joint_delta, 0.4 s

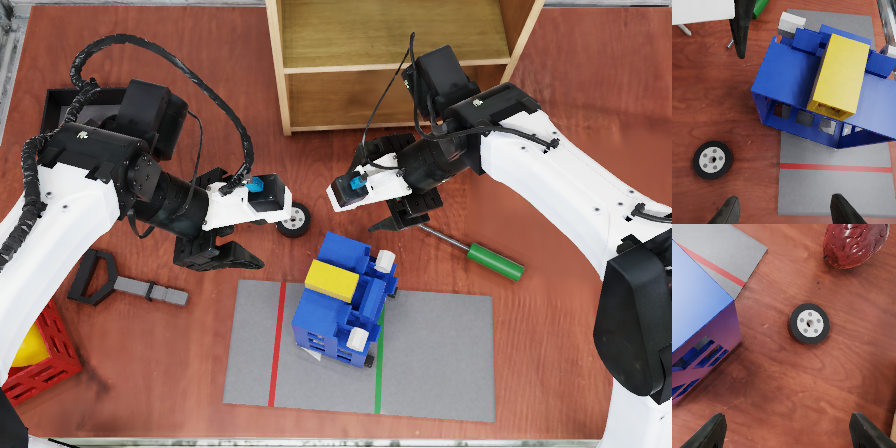R joints 27 117 93 -50 -34 -85, 356 -20 113, -6 60 -80, 90 38 22, 73. L joints -15 94 73 -60 40 71, 281 114 161, -6 -65 -76, -100 2 6, 53. Camera 22 22 855, 37 0 -93, 0 -100 0

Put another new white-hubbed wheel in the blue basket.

R519612575525439593501 L462526517460573593499
